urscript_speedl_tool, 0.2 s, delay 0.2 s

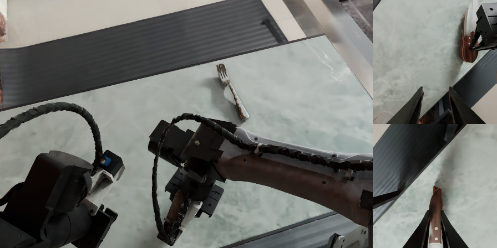R 1 620 107, -18 94 -30, -87 -1 49, 21. L -154 531 91, 18 93 31, 86 1 -51, 48. Camera 701, 0 89 45, 100 0 0

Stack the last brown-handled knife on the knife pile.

speedl(in_tool([-0.001, 0.000, -0.004, 0.00, 0.00, 0.00]), a=5) # right
rq_move(255) # right
speedl(in_tool([0.000, 0.000, 0.000, 0.00, 0.00, 0.00]), a=5) # left
rq_move(123) # left
